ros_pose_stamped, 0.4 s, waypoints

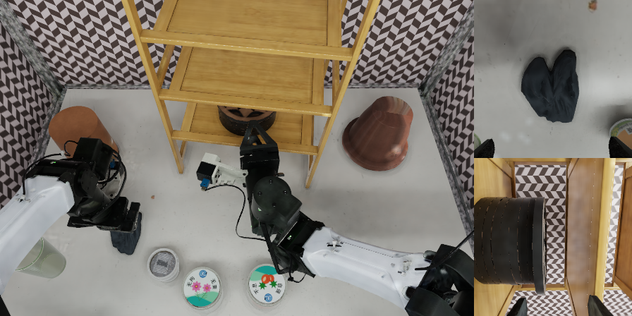R 384 -33 270, 99 11 2, -2 1 100, 50. L 269 278 90, 4 -1 -100, -10 -100 0, 94. Camera 2 -8 830, 51 1 -86, 1 -100 -1
right_pose: {position: {x: 0.3843, y: -0.0326, z: 0.2700}, orientation: {x: 0.465, y: 0.525, z: 0.527, w: 0.480}}
right_gripper: {position: 0.0497}
left_pose: {position: {x: 0.2686, y: 0.2783, z: 0.0905}, orientation: {x: 0.999, y: -0.048, z: 0.022, w: 0.002}}
left_gripper: {position: 0.0941}

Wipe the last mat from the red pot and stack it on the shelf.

right_pose: {position: {x: 0.3928, y: -0.0382, z: 0.2866}, orientation: {x: 0.460, y: 0.517, z: 0.530, w: 0.489}}
right_gripper: {position: 0.0498}
left_pose: {position: {x: 0.2376, y: 0.2807, z: 0.1472}, orientation: {x: 0.996, y: -0.051, z: 0.070, w: 0.002}}
left_gripper: {position: 0.0943}
